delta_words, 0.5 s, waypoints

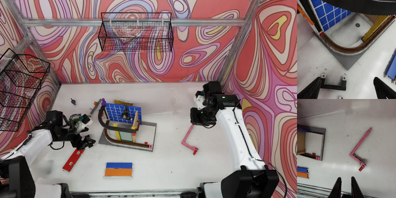R 208 652 406, -20 93 30, 98 20 2, 13. L -300 771 396, 59 73 35, 60 -10 -80, 85. Camera 872, 0 77 64, 100 0 0

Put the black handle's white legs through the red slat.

R right 4 near 3 tipnear 1 cw 1 tipright 1 open 1 L left 16 down 41 away 2 tipaway 11 cw 9 tipright 7 open 1
